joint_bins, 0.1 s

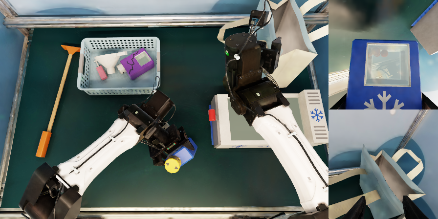R joints 22 102 91 -18 53 0, 502 -262 313, 78 -57 -28, -45 -81 38, 54. L joints -38 114 86 -53 48 -67, 229 -43 111, -40 -62 -68, 51 -76 40, 81. Camera 150 -1 853, 29 1 -96, 0 -100 -1

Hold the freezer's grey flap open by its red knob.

132 125 124 122 130 131 149 129 129 129 127 126 136 108
